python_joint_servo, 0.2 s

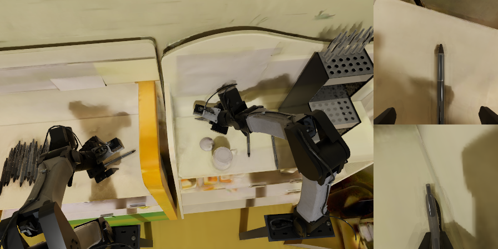R joints 27 115 65 -6 -11 -44, 401 -64 5, 40 42 -81, 90 -33 27, 10. L joints 16 76 39 -37 30 80, 257 302 53, 34 -41 -85, -89 -42 -16, 91. Camera -37 50 876, 44 -2 -90, -7 -100 -1
right.servo_j([0.477, 2.001, 1.138, -0.103, -0.187, -0.775])
right.gripper.move(0.010)
left.servo_j([0.280, 1.332, 0.682, -0.652, 0.522, 1.390])
left.gripper.move(0.091)

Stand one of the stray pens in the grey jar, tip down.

right.servo_j([0.479, 1.993, 1.133, -0.130, -0.176, -0.768])
right.gripper.move(0.000)
left.gripper.move(0.092)
